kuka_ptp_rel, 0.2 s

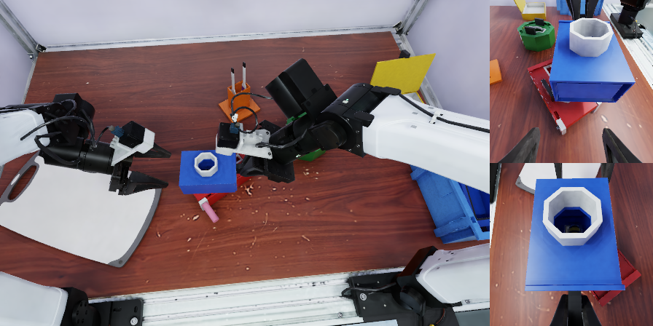R joints 37 88 62 -37 -29 -41, 238 -16 129, 2 63 -78, 100 -6 -2, 10. L joints -1 97 57 -54 62 93, 263 149 108, -7 -88 -47, -100 5 5, 63. Camera 10 11 617, 44 -5 -90, -9 -100 0

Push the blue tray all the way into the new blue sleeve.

R: PTP_REL {A1 -0.15, A2 -1.01, A3 -0.53, A4 -0.15, A5 0.20, A6 -0.03}
R: GRIP(0.0)
L: PTP_REL {A1 0.33, A2 0.05, A3 0.31, A4 -0.90, A5 -0.03, A6 0.74}
L: GRIP(63.4)
